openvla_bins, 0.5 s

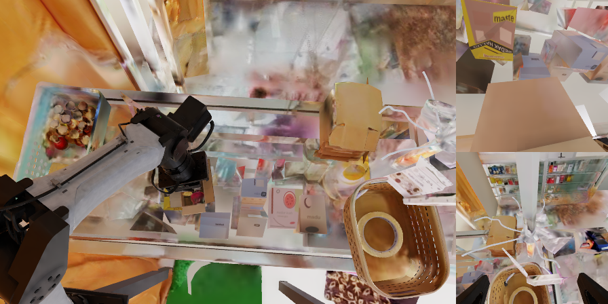R 372 58 424, 10 -65 75, 99 11 -5, 95. L -74 77 721, 21 49 85, 97 -21 -12, 13. Camera 739, 0 -28 -96

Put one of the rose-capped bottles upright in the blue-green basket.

128 128 128 128 128 128 255 121 112 79 156 86 138 30
